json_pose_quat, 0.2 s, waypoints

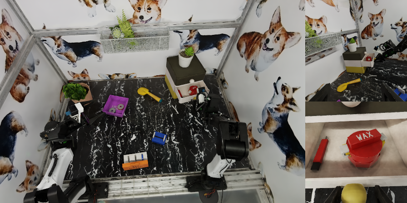R 462 -331 97, 84 18 -51, 20 -98 -1, 49. L 295 200 333, 53 -84 15, -82 -55 -17, 76. Camera -110 -26 954, 56 -3 -83, -6 -100 -1
{"right": {"position": [0.462, -0.331, 0.097], "rotation": [0.056, -0.865, -0.085, -0.491], "gripper": 0.049}, "left": {"position": [0.295, 0.200, 0.333], "rotation": [0.306, 0.543, -0.363, 0.693], "gripper": 0.076}}

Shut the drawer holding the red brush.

{"right": {"position": [0.507, -0.319, 0.121], "rotation": [0.066, -0.800, -0.088, -0.589], "gripper": 0.050}}
